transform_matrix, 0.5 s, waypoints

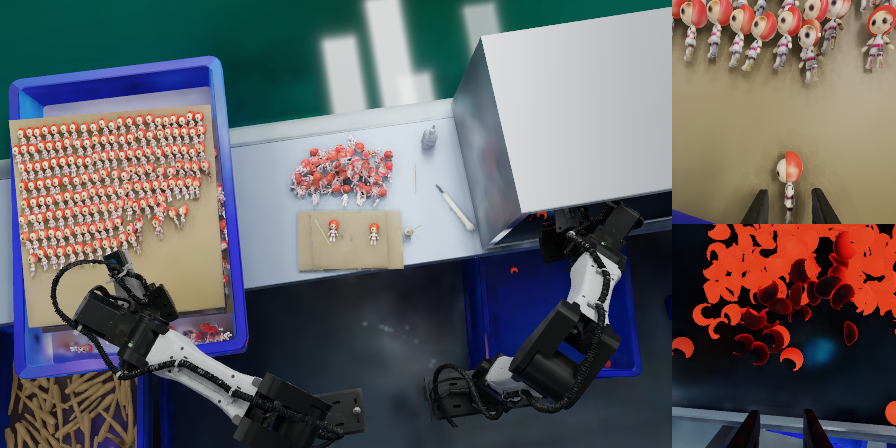R 280 -345 50, 50 5 -87, 9 -100 -1, 26. L 252 415 139, 52 12 -85, 27 -96 3, 26. Camera 29 110 1413, 23 -3 -97, -15 -99 0
right matrix: 0.864 0.086 0.496 0.280 0.068 -0.996 0.054 -0.345 0.498 -0.013 -0.867 0.050; gripper: 0.026
left matrix: 0.811 0.274 0.517 0.252 0.248 -0.961 0.119 0.415 0.529 0.032 -0.848 0.139; gripper: 0.026

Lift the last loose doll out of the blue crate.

right matrix: 0.861 0.137 0.490 0.315 0.114 -0.990 0.077 -0.347 0.496 -0.011 -0.868 0.033; gripper: 0.027
left matrix: 0.818 0.286 0.500 0.246 0.275 -0.957 0.097 0.412 0.506 0.058 -0.861 0.126
